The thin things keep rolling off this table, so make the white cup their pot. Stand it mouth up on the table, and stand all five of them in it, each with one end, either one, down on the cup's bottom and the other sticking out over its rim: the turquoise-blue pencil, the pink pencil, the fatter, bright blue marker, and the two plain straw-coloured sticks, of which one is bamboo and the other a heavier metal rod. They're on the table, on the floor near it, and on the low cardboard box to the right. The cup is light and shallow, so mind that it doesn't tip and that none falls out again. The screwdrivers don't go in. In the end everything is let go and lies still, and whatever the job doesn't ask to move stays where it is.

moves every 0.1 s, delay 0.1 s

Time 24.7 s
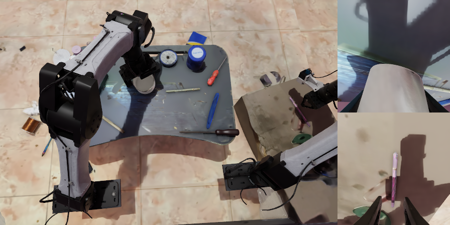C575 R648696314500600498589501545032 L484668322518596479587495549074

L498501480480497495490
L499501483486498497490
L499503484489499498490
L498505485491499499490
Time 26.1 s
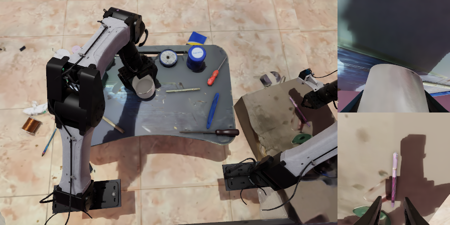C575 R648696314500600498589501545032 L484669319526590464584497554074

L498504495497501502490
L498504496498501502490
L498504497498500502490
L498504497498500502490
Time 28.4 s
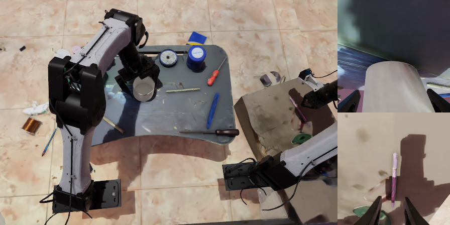C575 R648696314500600498589501545032 L483670317524589461585501553094

L500504500
L500504500
L500504499
L500503499
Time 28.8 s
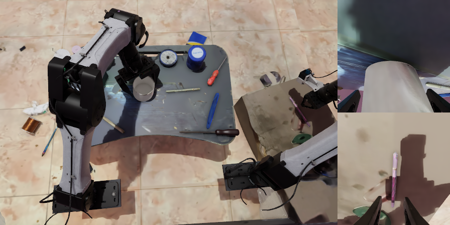C575 R648696314500600498589501545032 L483669317524589462585500553094

L500503499
L500503499
L499503499
L499503499
R500513500 L500492501502500502500
R501522501 L500483502505500504500
R501527500 L501479503506500504500
R500526500 L501473503509500505500
R501521501 L499469503510499505500
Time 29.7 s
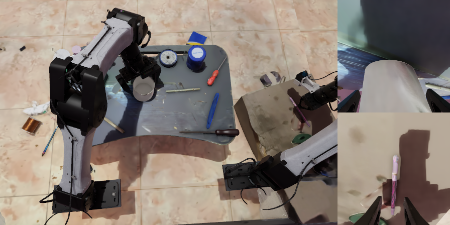C575 R648701314499600497589502545032 L484669318521591464585502553094

R501518501501499499500 L498469503511499505500
R500516500 L498474502509499505500
R499514499 L497482501509499505500
R498513498 L497487500509500505500
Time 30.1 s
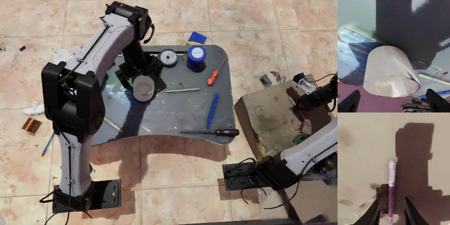C575 R648706314500600498589500545032 L484662319517595472585501553094

R497513498 L497487500510500505500
R497513497 L498484503512500505500
R496513497 L498484504512499505500
R497510496 L498487505510499504500
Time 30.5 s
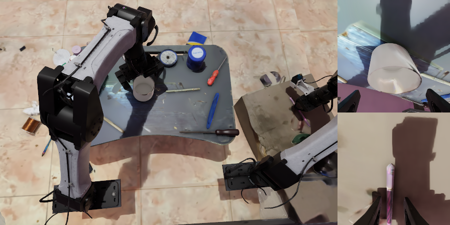C575 R649709315501600499589500545032 L484660318511597478585502553094

R497507497 L498490504507499502500
R496505496 L498493504505499501500
R496505496 L497493502504500500500
R496505496 L498492502503500500500
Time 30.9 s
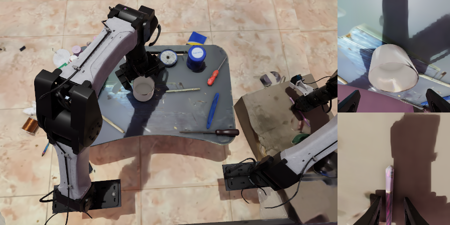C575 R649710315501600499589500545032 L484659318508598482585502553094

R496504496 L498492501503500500500
R496504497 L499492502
R497503497 L499494501
R497503497 L499498501
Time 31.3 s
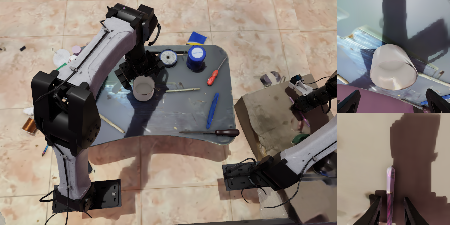C575 R649710315501600499589500545032 L484657319508598485585501553094

R497503497
R497503497 L500502500
R497503497
R497503497
R497503497
R497503497
R497503497
R497503497
R497503497
R497503497499500501468
